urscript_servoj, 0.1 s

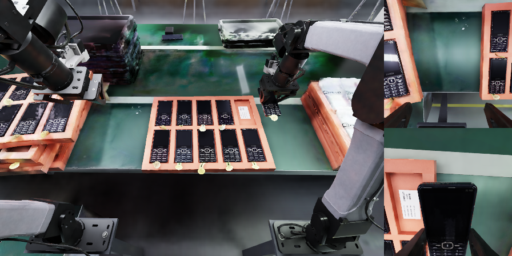R joints 5 114 96 -64 1 1, 411 -271 90, 13 1 -99, 6 -100 0, 54. L joints -8 75 81 -76 -2 -8, 270 279 218, 32 0 -95, -1 -100 0, 91. Camera -64 0 537, 61 1 -79, 1 -100 0
servoj([0.0913, 1.9886, 1.6734, -1.1085, 0.0117, 0.0247]) # right
rq_move(104) # right
servoj([-0.1458, 1.3148, 1.4073, -1.3313, -0.0310, -0.1326]) # left
rq_move(3) # left

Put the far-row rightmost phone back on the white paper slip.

servoj([0.1935, 2.0127, 1.7509, -1.1655, 0.0118, 0.1688]) # right
rq_move(135) # right
rq_move(0) # left
